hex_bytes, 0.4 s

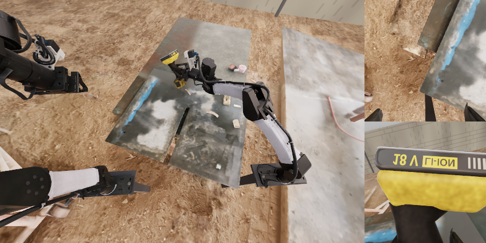R -27 488 615, -92 -3 38, 37 22 90, 44. L -361 332 302, -3 90 43, 100 -1 9, 82. Camera 648, 2 87 49, 100 -2 0

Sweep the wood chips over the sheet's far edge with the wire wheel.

8177DC81B7427D381DFFF8008008008008008001A3
